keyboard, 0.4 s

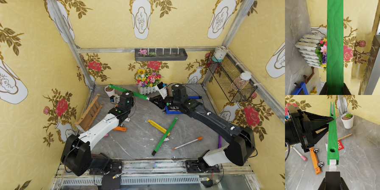R 55 589 463, -83 39 40, 52 28 80, 18. L -96 612 540, 3 31 95, 3 -95 31, 20. Camera 889, -1 76 65, 100 1 0

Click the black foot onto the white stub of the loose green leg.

R> a7 f1 w4 x17 L> x20
